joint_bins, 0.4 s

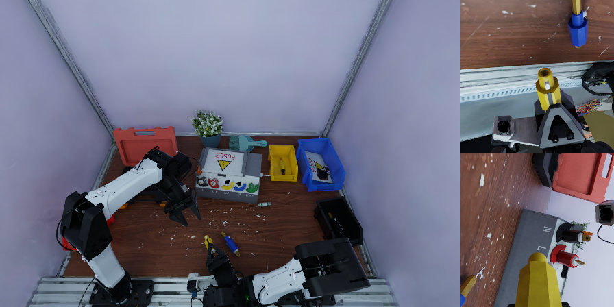R joints 99 87 27 19 67 -60, 109 -2 104, 86 43 -26, 17 25 95, 26. L joints -32 102 87 -87 38 -42, 186 69 169, -46 -45 -77, 34 -89 31, 48. Camera -117 -69 877, 64 1 -77, 0 -100 -1

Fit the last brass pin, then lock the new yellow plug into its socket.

128 128 128 128 128 128 41 148 136 141 128 123 197 136
